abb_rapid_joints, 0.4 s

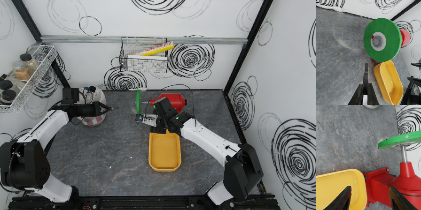R joints 37 87 71 -32 -1 -49, 330 -42 209, 52 42 -74, 85 -16 50, 59. L joints 1 91 70 -27 45 -8, 401 189 221, 47 -71 -52, -35 -69 63, 8. Camera -133 -55 883, 64 -1 -76, -1 -100 1
T_ROB_R: MoveAbsJ [37.1,86.6,70.7,-31.8,-1.2,-49.4], vmax, fine, tool0;
T_ROB_R: g_MoveTo 58.7;
T_ROB_L: MoveAbsJ [0.6,91.1,69.6,-27.0,45.2,-7.9], vmax, fine, tool0;
T_ROB_L: g_MoveTo 7.8;

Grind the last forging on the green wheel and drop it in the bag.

T_ROB_R: MoveAbsJ [37.6,84.4,67.4,-36.8,-2.2,-52.6], vmax, fine, tool0;
T_ROB_R: g_MoveTo 59.8;
T_ROB_L: MoveAbsJ [4.0,94.5,84.5,-39.4,33.7,-4.6], vmax, fine, tool0;
T_ROB_L: g_MoveTo 0.0;
